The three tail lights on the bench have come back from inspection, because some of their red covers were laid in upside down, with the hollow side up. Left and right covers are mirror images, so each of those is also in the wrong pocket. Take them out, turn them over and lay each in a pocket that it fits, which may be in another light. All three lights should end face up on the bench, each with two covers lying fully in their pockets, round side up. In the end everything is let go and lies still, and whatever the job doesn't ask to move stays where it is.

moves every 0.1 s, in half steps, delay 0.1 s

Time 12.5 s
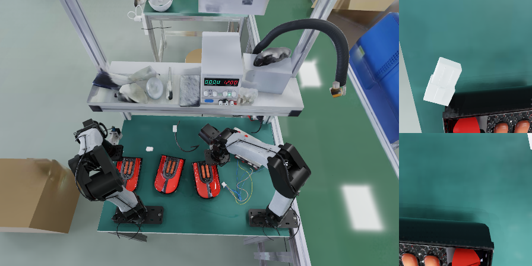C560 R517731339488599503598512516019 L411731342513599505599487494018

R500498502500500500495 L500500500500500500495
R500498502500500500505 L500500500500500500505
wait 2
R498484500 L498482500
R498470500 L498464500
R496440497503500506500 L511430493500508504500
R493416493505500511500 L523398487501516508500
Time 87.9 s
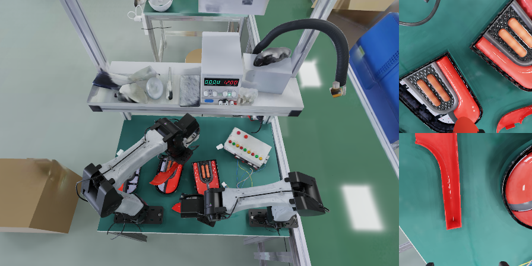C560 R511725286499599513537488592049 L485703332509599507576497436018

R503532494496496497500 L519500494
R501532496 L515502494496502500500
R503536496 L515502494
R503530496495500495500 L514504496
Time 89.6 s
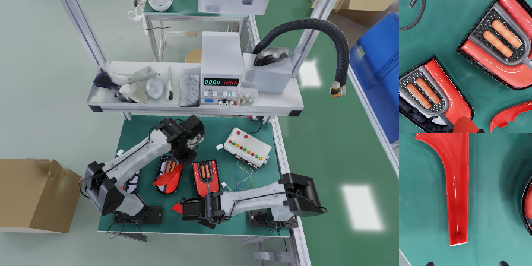C560 R511731286497599513535489593049 L488703331510599506575496434018

R510516497497502492500 L508502501
R510514497497502492500 L506502499
R508510497497502494500
R504504498
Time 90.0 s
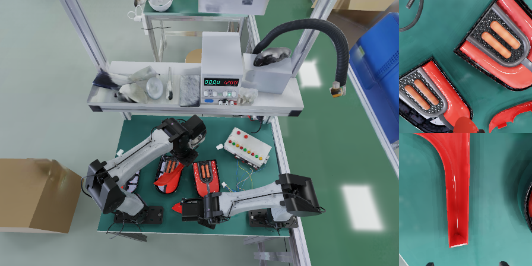C560 R511733285499599513535488593049 L489703330509599505575496434018

R504502498
R504502500
R504502500
R504502500
hold
R504502500
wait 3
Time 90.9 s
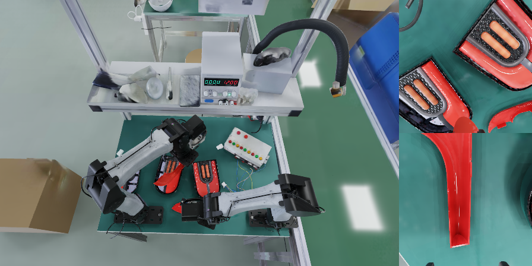C560 R511733285500599512535489593049 L489703330509599505575496434018

hold
R502512498500498500500
R500522498
R500530498
R492530497
R488526498499498506500
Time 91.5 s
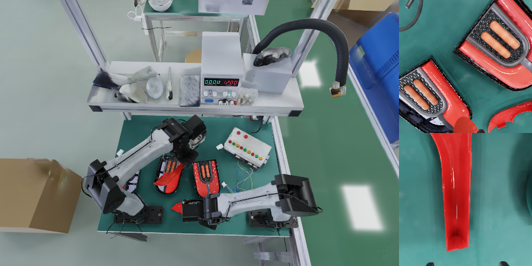C560 R514738285503599512534488593049 L489703330509599505575496434018

R486524498499498506500
R484520498499498506500
R484518498501498506500
R486514500501498506500
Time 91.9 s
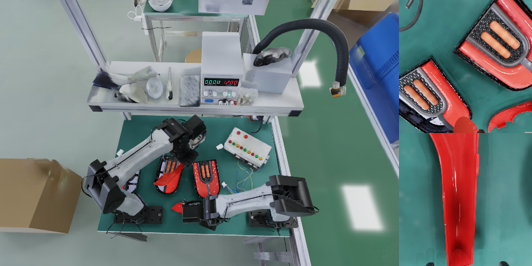C560 R513741285502599512534488593049 L489703330509599505575496434018

R488512499
R488510499500498504495
R490510499500498504495
R490506499500498504490
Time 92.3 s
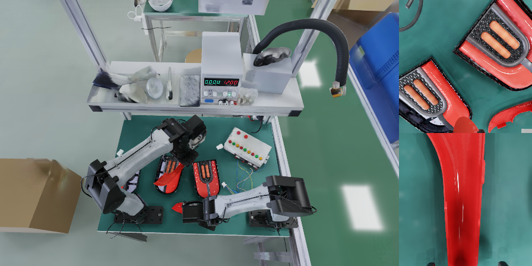C560 R513743285502599512535489593045 L489703330509599505575496434018

R492504501500498504490
R492500499500498504490
R492500499500498504490
R494500501500498504490
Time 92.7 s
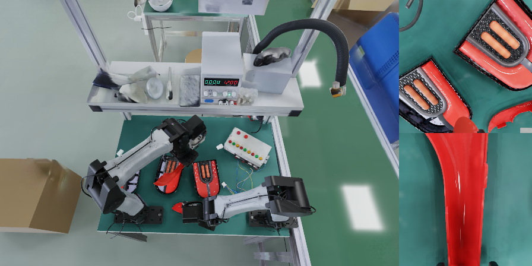C560 R512744285501599511535489593030 L489703330509599505575496434018

R494500501500498502490
R494500501500498502490
R492498499500498504490
R492498499500498504491
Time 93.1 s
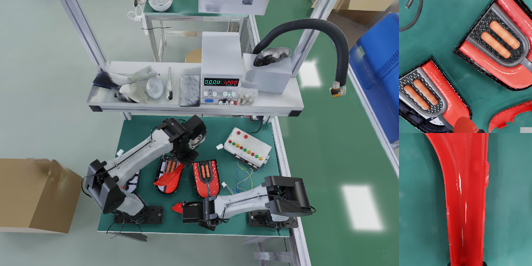C560 R513744285501599511535489593019 L489703330509599505575496434018

R492498501500498502491
R492498501500498502495
R492498501500498502495
R490482499500498502495
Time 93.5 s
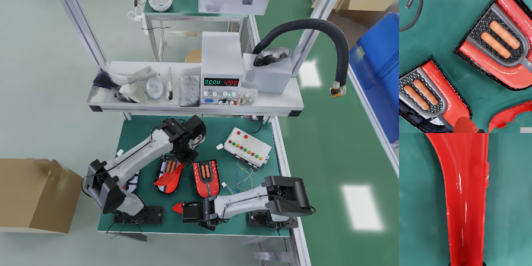C560 R512744285501599511535489593018 L489703330509599505575496434018

R488464498500498504505
R488436498
R490410499
R494404499499500506500
